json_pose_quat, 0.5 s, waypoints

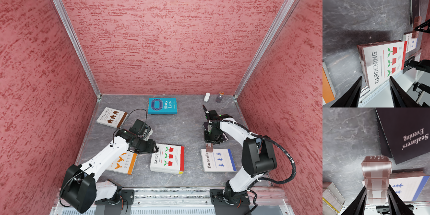R 281 -242 64, -2 0 -100, -13 -99 0, 39. L 203 110 130, 6 -52 -85, -17 -85 51, 57. Camera -139 71 925, 63 -1 -77, 0 -100 1
{"right": {"position": [0.281, -0.242, 0.064], "rotation": [0.002, 0.998, -0.066, -0.011], "gripper": 0.039}, "left": {"position": [0.203, 0.110, 0.130], "rotation": [0.269, 0.959, -0.071, 0.054], "gripper": 0.057}}

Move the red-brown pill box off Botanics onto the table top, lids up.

{"right": {"position": [0.355, -0.194, 0.036], "rotation": [-0.006, 0.997, -0.074, 0.006], "gripper": 0.027}, "left": {"rotation": [0.268, 0.959, -0.071, 0.054], "gripper": 0.056}}
